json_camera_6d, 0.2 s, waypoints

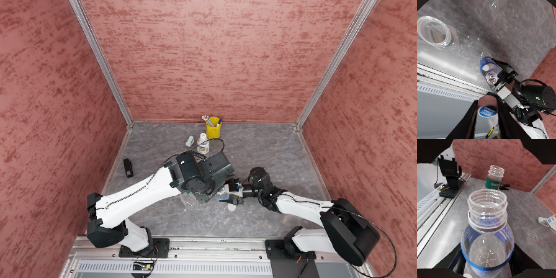R 58 237 774, -94 16 29, -2 -90 43, 58. L 17 183 636, 26 40 88, 75 -66 8, 29. Camera 875, 2 -64 -77
{"right": {"position": [0.058, 0.237, 0.774], "rotation": [-0.335, -0.397, -0.855, -0.020, -0.904, 0.428], "gripper": 0.058}, "left": {"position": [0.017, 0.183, 0.636], "rotation": [-0.606, -0.640, 0.472, 0.752, -0.655, 0.078], "gripper": 0.029}}

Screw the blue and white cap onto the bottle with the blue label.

{"right": {"position": [0.064, 0.222, 0.780], "rotation": [-0.281, -0.546, -0.789, -0.004, -0.822, 0.570], "gripper": 0.020}, "left": {"position": [0.017, 0.183, 0.636], "rotation": [-0.606, -0.640, 0.472, 0.752, -0.655, 0.078], "gripper": 0.000}}
